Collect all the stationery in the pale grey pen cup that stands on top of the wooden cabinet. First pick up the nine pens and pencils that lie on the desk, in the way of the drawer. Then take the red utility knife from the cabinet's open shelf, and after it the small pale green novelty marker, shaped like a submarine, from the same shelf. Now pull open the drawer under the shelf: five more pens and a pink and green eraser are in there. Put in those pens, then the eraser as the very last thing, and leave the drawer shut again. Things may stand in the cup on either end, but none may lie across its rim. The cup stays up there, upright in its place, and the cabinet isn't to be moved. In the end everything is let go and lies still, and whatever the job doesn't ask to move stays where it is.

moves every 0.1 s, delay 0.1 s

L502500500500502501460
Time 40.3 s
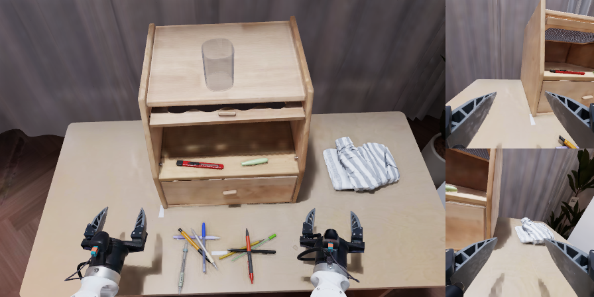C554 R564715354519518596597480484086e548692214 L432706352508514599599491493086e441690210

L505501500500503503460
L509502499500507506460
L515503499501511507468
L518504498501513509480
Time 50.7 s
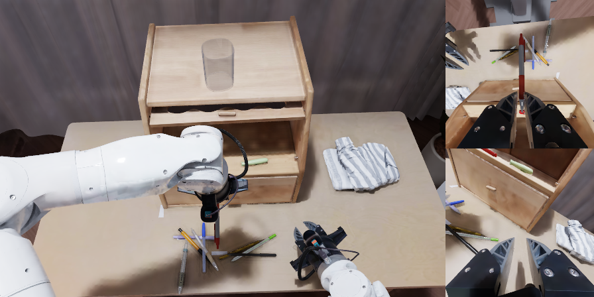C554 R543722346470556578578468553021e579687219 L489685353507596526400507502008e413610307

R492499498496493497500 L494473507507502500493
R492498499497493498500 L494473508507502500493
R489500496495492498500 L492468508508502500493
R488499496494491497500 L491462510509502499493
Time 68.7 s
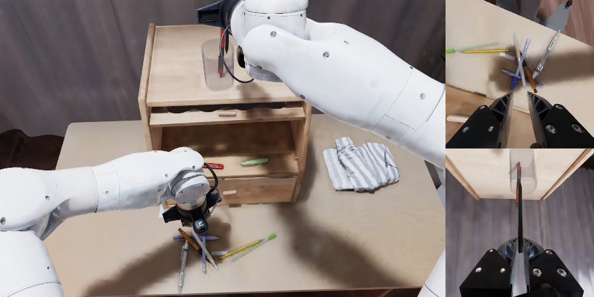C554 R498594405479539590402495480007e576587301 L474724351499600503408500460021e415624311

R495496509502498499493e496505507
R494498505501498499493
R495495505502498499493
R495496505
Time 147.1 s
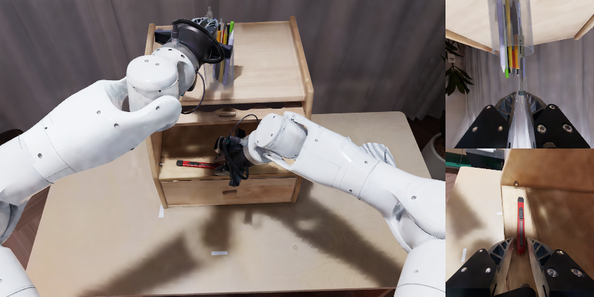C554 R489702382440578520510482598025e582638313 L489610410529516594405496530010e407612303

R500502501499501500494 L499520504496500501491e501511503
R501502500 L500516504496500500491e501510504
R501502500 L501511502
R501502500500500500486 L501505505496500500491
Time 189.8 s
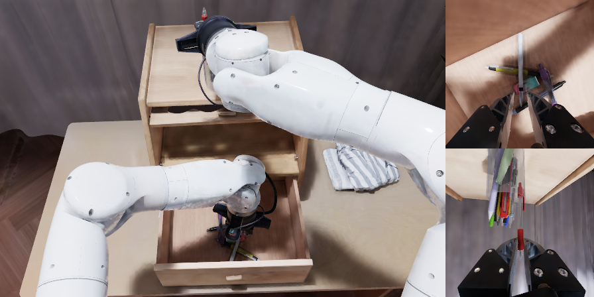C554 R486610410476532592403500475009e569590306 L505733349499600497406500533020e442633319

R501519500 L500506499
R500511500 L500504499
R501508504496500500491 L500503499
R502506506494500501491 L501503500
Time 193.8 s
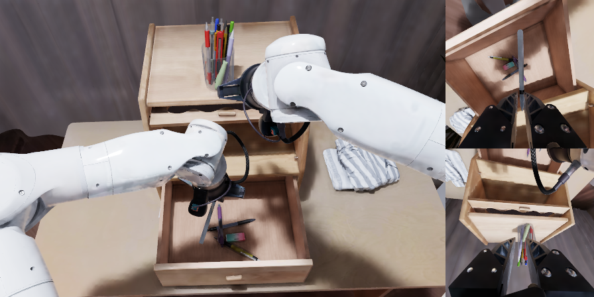C554 R508628377482574565402494480018e589591295 L488689353507598521405500532007e414610307

R510513485495500499505 L487479502507500498494e479500487
R511520481493501499505 L484474501508500497494
R513523478492501498500 L480468503510500497494
R509514485495501499500e508507498 L487478501507500498494
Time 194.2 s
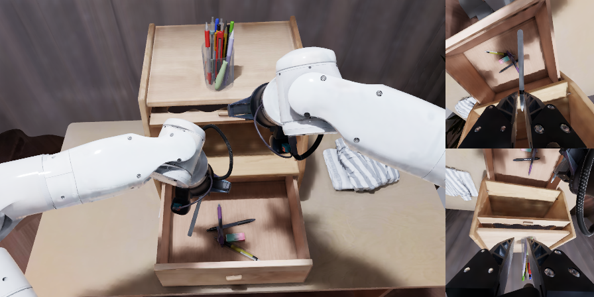C554 R512634371484579559402494481022e592592293 L482681354510595530405500532007e406609301

R506518487495501499500e506507500 L489478502507500498494
R504527483493501499500 L486471505509500497494
R505532480491501498500 L484465506510500496494
R504520488494500499500 L491479503506500498494
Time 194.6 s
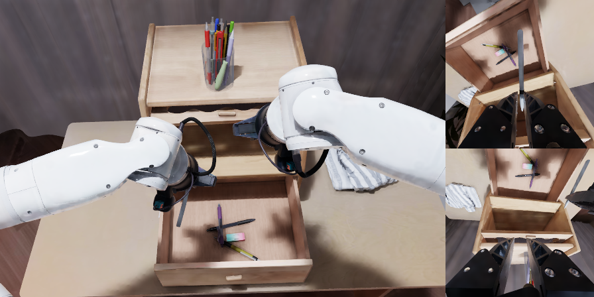C554 R515644363487585551402495483022e595595292 L475669356513590541405500531007e398608293

R503520489495500499500 L496479506507500498494
R503527485493501498500 L497471510509500497494
R504535482491501498500 L496464513511500496494
R503522489495500499500 L498478508507500498494e495504495
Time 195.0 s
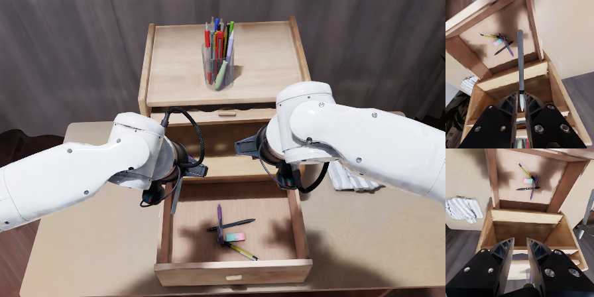C554 R516652359488589545401495484022e595596293 L474660358516585550405500531007e394608289

R499521492495500499500 L502479509506500498494e499504500
R496526492493501499500 L504473513508500497494
R495533489491501498500 L504465517510500497494
R497522494494501499500 L503476511507500498494
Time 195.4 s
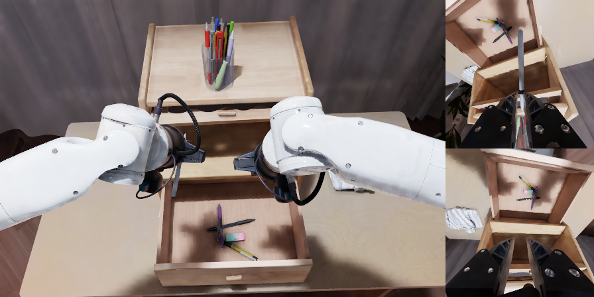C554 R515663355490592537401496485022e594598296 L474650363519579558405499531007e393608288

R493521498494501499500 L504476512507500498494
R489526501493501499500 L505471515508500497494
R486532501492500498500 L505464518510499496494
R491521501494501499500 L503476512507499497494
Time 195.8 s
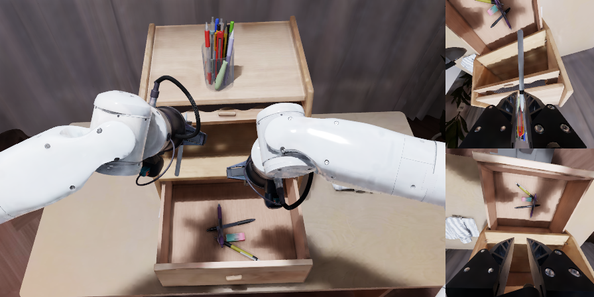C554 R512672354493596529401497486022e589600301 L476639369521572567405499531007e394607288

R489521503494501499500 L503476511507500498494
R484525506493501499500 L504470515509500497494
R481532505491501498500 L505464517510500496494e504502506
R488521504494500498500 L503476511506500497494e503503505
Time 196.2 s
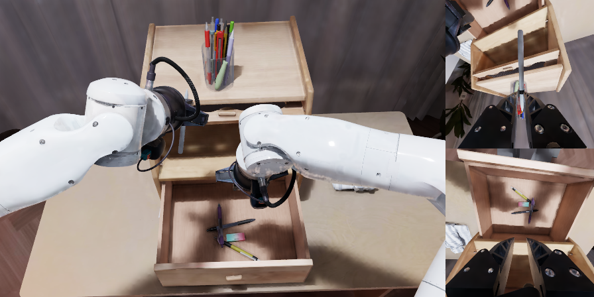C554 R506682355495598520401497487022e581603307 L478628374524563574405499531007e395606289

R488521505495500499500 L503478511506499498494
R484525506493501499500 L504472515508499497494
R482531505492501498500 L506466516510500496494
R488521504495501499500 L503476511507500498494
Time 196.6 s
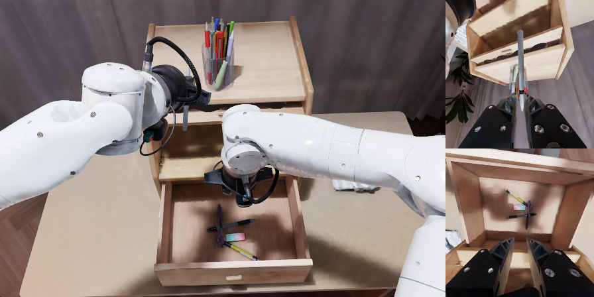C554 R500692357497599511401498488022e572607313 L479618380525554581405499531007e397606291

R489522504495501499500 L504478513506500498494
R486528506494501499500 L505472519509500497494
R484535504493501498500 L506469522510499496494
R491521502496501499500 L503483513506499497494e505505508
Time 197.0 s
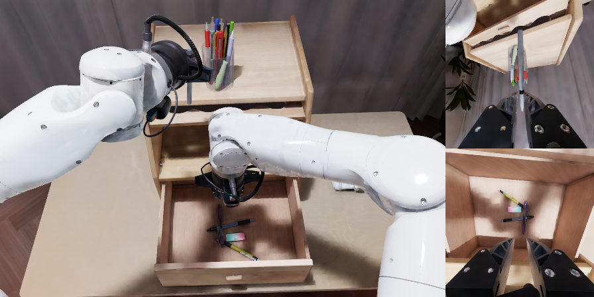C554 R495702359499600503401499489022e563613318 L481607387527543586405499531007e399605293

R494522502497500499500 L504486516506500497494e506507510
R495529504497500500500 L506484525508500497494
R494535501497500499500 L508483528508500496494
R497522501 L504490518505499498494
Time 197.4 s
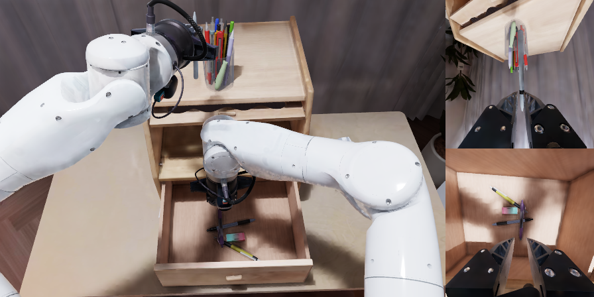C554 R492713359500600498401500489022e557620320 L484600395529532590405499531007e402606297

R498518500 L503493516504499498494
R500518501 L504493517505500498494
R501519499 L503496516504500498494
R500514500 L503497514503499499494
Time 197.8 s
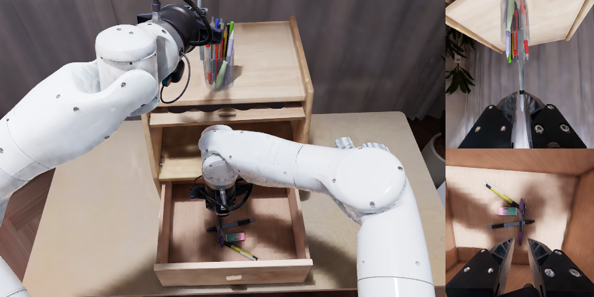C554 R491721359500600497401500489022e554625321 L485596402529524593405500530007e405607300

R500511501 L503497511503499499494
R500509501e500510500 L502498508
R501508501e501509500 L500498507502500499494
R500508500 L501497507
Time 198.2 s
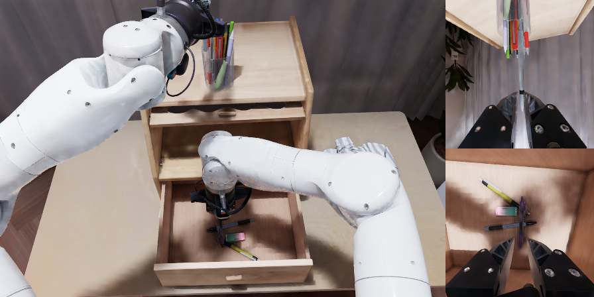C554 R491725359501600497401500489022e553628321 L486595406529521593405500530007e407607301

R501507501 L501499508502500499494
R501507501 L502498508e504506505
R500505501 L500500505501499500494
R500503501 L500499502
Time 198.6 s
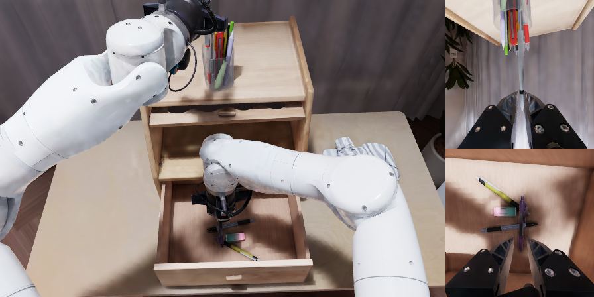C554 R491728359500600497401500489022e553630321 L487594409529518594405500530007e408608303

hold
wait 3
R500505500499501500500 L499509501
R500511499 L500518501
R500515498498501500500 L500531501500500501494
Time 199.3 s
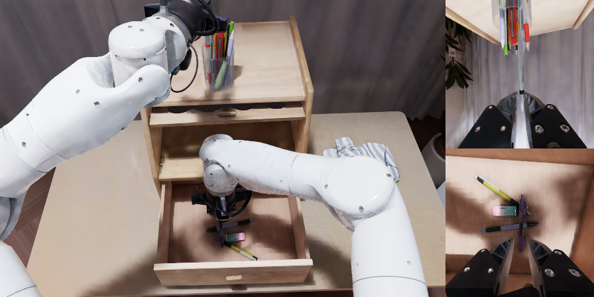C554 R491730360500600497400500490022e552632321 L487597409529517594404500529007e408610303

R500516499 L500537500
R499514500498501500500 L500534500
R499510499 L500528500
R500507500 L500524501
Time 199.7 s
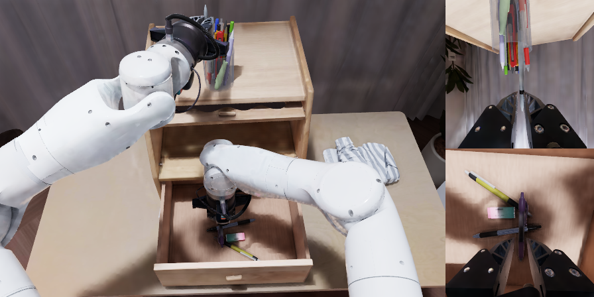C554 R491735359500600494400500491022e550635321 L487608409529517594404499529007e406614303

R500506500 L500523501498500501494
R500505500 L500519500
R500503500 L500511500e499509501
R500502500 L500509503496501500494e502506503
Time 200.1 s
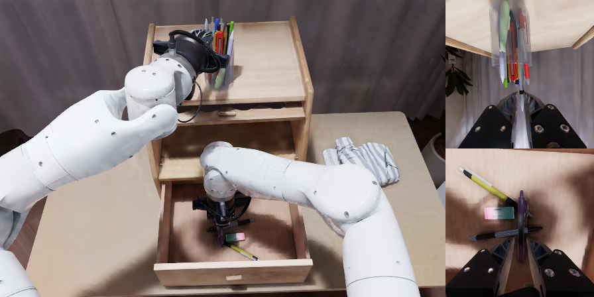C554 R491737359500600494400500491022e549637321 L487616410528519594404499529007e406617304

R500503500 L500506506494501500494
R500503500 L500503507495500500494
R501503500 L501502506495500500494
L501500503497500500494
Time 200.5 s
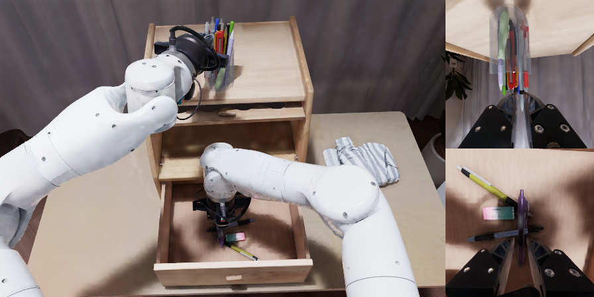C554 R491738359500600494400500491022e549637321 L487619412529526592405501530007e407618305

R500501500500500500483 L500499504497500500494
R500500501500500500483 L501500505494500501494
R500500500500500500492 L501498505496500500494
L500496502499500500514
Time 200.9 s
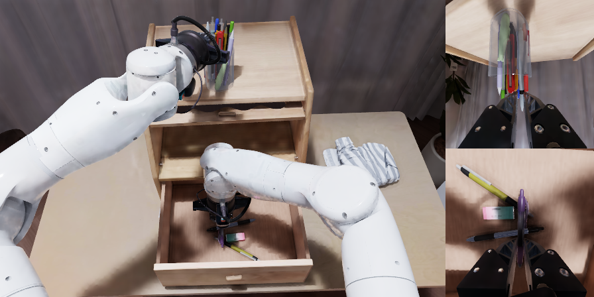C554 R491738359500600494400500491010e549637321 L487619414529532590404503529007e409617306

L500499500500501500509
L501499499500501500506
hold
hold
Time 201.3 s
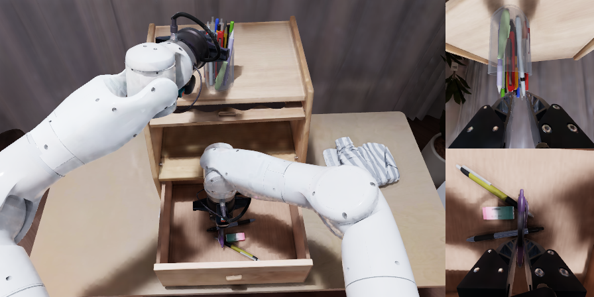C554 R491738359500600494400500491010e549637321 L487619414529532590405503530016e409616306

hold
hold
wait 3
R500496500 L499496499
R500492500 L499493498
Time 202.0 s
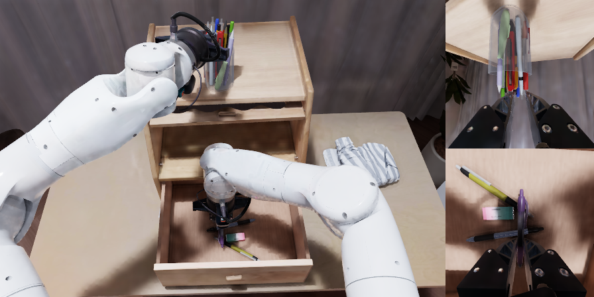C554 R491738359500600494400500491010e549637321 L487619414529532590405503530016e409616306

R502479502 L496489493499498499500
R503468502 L494487487497497498500
R504462503 L492488481495496498500
R504462502 L491492479494495497500
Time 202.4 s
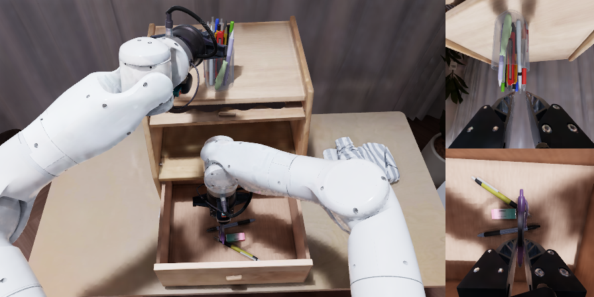C554 R492730359501600493400500491010e552632321 L485616410527536590404505526016e408614305

R505462502 L491494479494495497500
R508463499504499501490 L491500478493495497500
R511464497506499501490 L491505476491494497500
R512464495505499501491e527482493 L491508475491493496500
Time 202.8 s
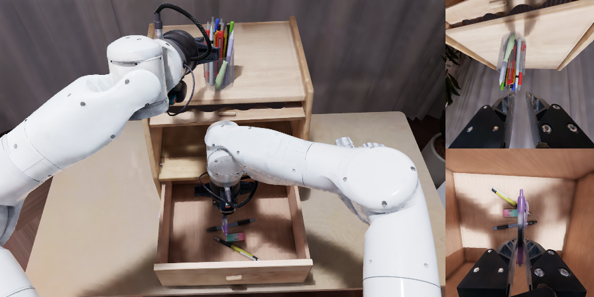C554 R495715358500600497400500491010e559623320 L481616401521545587402512517016e406613302

R507477498503500500491e516490495 L495503485495496497500
R509479496505500501491 L496507486495496498500
R515475491508499501491 L494513480492494497500
R519469490510499502491 L494514477492494496500
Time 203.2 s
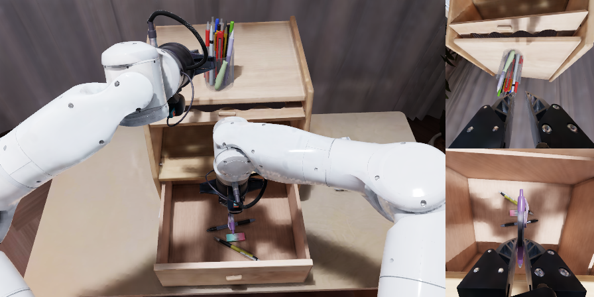C554 R499705356499600504400500491010e567617317 L478620393516553583402518508016e404612301

R512478493507499502491 L496508485495496498500
R513479492508499502491 L496510485494496498500
R517475490510499502491 L495514481492494497500
R519470488511499502491 L494516479492493496500
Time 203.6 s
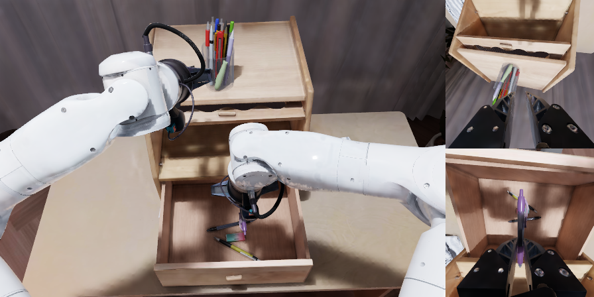C554 R506696353497599516401498489010e579611312 L476625385512562578403522498016e402612299

R513479492508499501491 L497510486495495497500e496489493
R514479491508499501491 L497512487494496498505e497486492
R518475490510500502491 L495517484492494498505
R520470489511499502491 L495521482491493497500
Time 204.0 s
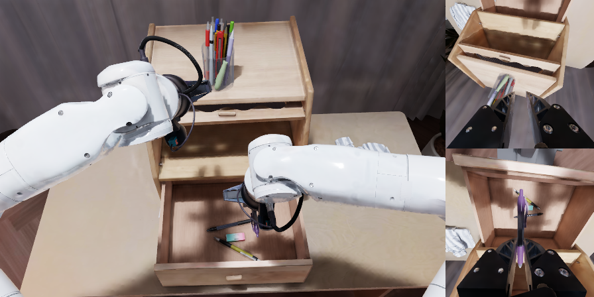C554 R512686349494596529401497488010e590607304 L474631378509569572404526487018e401609297

R514479492507499501491 L498514488494496498500
R514478493508500501491 L498518489493495498500e499490494
R517473491511500502491 L498524486491493497500e499488493
R519469490512499502491 L496525486491493497500
